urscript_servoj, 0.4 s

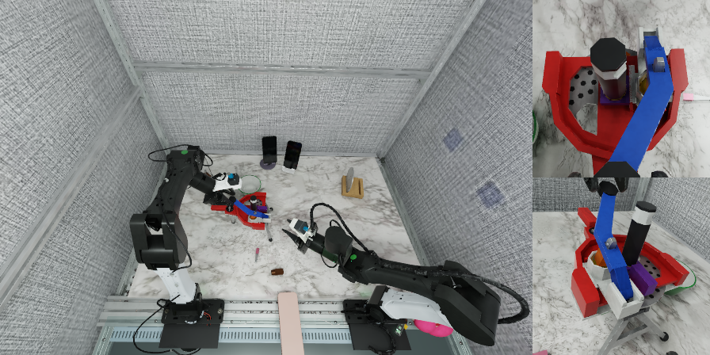R joints 50 71 22 37 -3 -16, 236 -11 175, 59 78 -22, 80 -54 26, 30. L joints 1 104 95 -83 43 95, 328 191 210, -1 -68 -74, -100 6 -4, 39. Camera -100 82 882, 62 -2 -79, 0 -100 2
servoj([0.8747, 1.2411, 0.3787, 0.6464, -0.0555, -0.2741]) # right
rq_move(177) # right
servoj([0.0103, 1.8068, 1.6593, -1.4526, 0.7480, 1.6608]) # left
rq_move(154) # left

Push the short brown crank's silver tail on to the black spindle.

servoj([0.0070, 1.8063, 1.7157, -1.5080, 0.7570, 1.6506]) # left
rq_move(153) # left
